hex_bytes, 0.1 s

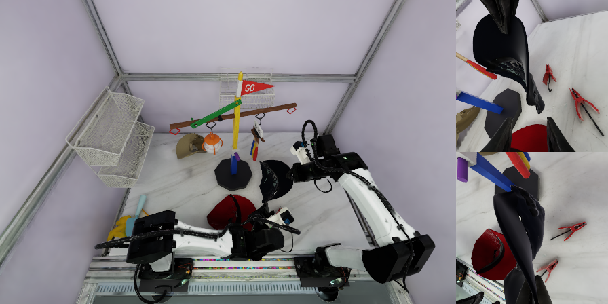R 251 646 414, -44 83 34, 89 36 27, 4. L 162 703 296, 42 32 85, 61 59 -53, 37. Camera 885, 1 77 64, 100 -1 0

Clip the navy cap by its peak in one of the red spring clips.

8037FA7EF7FC816812FFF8137FF81B8008008009CB
